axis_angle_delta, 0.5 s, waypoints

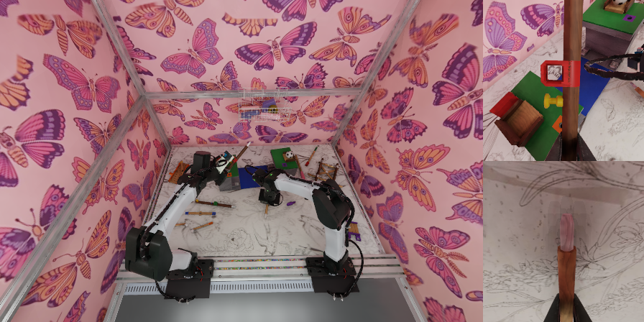R 286 -62 34, 3 0 -100, -26 -97 -1, 11. L 369 141 228, 61 -54 -58, -73 -67 -15, 12. Camera -121 73 886, 64 0 -77, -2 -100 -1

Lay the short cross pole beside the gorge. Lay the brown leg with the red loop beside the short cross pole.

right position: -0.4 -0.3 -1.3; rotation: -0.48 0.88 -0.05 0.5; gripper: 0.0
left position: 0.0 0.0 -0.1; rotation: 0.53 0.71 0.47 0.6; gripper: 0.0
